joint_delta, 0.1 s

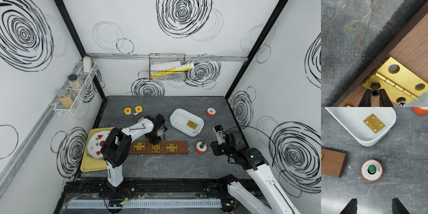R joints 18 42 50 -61 3 4, 199 -249 195, 59 13 -80, 22 -97 0, 45. L joints -36 107 76 -59 1 15, 270 106 53, -1 0 -100, -77 -63 1, 12. Camera -122 74 900, 64 -2 -77, 0 -100 2

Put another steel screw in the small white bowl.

R500500500500500500501 L499495528460496376499
